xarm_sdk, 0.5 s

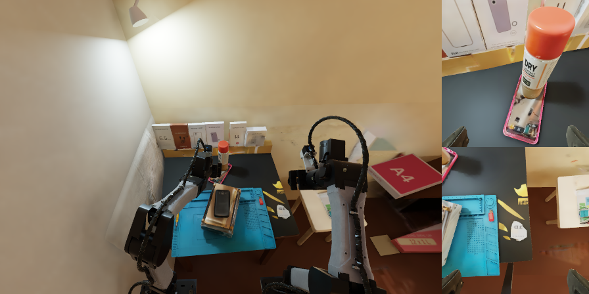R 282 -276 322, 48 1 -88, 1 -100 0, 93. L 480 69 184, 82 -19 -54, -21 -98 1, 87. Camera -83 23 899, 69 -1 -73, -2 -100 -1
right.set_servo_cartesian([281.6, -276.2, 322.4, -179.8, -28.9, 0.4])
right.set_gripper_position(850)
left.set_servo_cartesian([480.1, 69.4, 184.3, 178.5, -57.1, -11.0])
left.set_gripper_position(789)

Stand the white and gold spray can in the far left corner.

left.set_servo_cartesian([523.3, 33.9, 181.7, 179.3, -66.7, -13.1])
left.set_gripper_position(783)
